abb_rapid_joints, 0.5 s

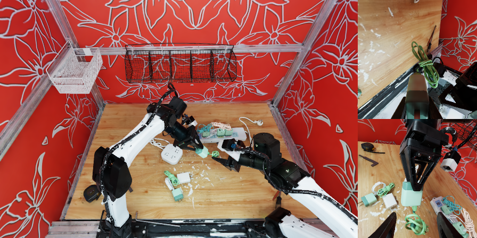R joints 32 52 44 -18 -25 -31, 228 -81 262, 48 78 -39, 87 -39 31, 57. L joints -30 106 101 -69 46 -29, 260 -10 238, -22 -71 -67, -8 -67 74, 26. Camera -134 63 880, 65 1 -76, -1 -100 -1
T_ROB_R: MoveAbsJ [32.4,51.8,44.3,-18.2,-25.2,-30.6], vmax, fine, tool0;
T_ROB_R: g_MoveTo 57.0;
T_ROB_L: MoveAbsJ [-30.2,105.5,100.7,-69.2,46.0,-29.3], vmax, fine, tool0;
T_ROB_L: g_MoveTo 26.2;

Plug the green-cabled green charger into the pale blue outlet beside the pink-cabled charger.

T_ROB_R: MoveAbsJ [28.4,54.9,32.0,20.9,-25.8,-46.8], vmax, fine, tool0;
T_ROB_R: g_MoveTo 57.6;
T_ROB_L: MoveAbsJ [-22.0,110.0,109.9,-64.8,62.0,-64.3], vmax, fine, tool0;
T_ROB_L: g_MoveTo 0.0;
